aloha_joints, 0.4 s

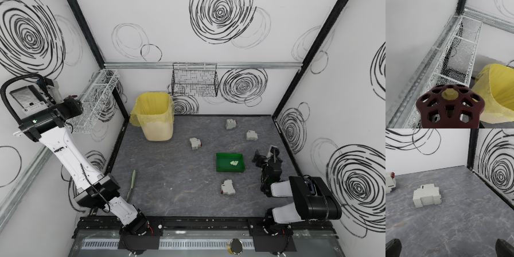R joints -2 84 10 60 15 7, 345 -356 102, 93 -28 -24, -30 -95 -5, 93. L joints 45 100 136 -66 29 4, 356 539 462, 89 17 -43, 28 -94 20, 31. Camera -130 64 888, 65 0 -76, 0 -100 0
[0.782, 1.737, 2.367, -1.150, 0.515, 0.063, 0.33, -0.030, 1.474, 0.172, 1.047, 0.258, 0.120, 1.00]

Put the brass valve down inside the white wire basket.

[0.775, 1.740, 2.286, -1.083, 0.500, 0.076, 0.00, -0.030, 1.474, 0.172, 1.047, 0.258, 0.120, 1.00]
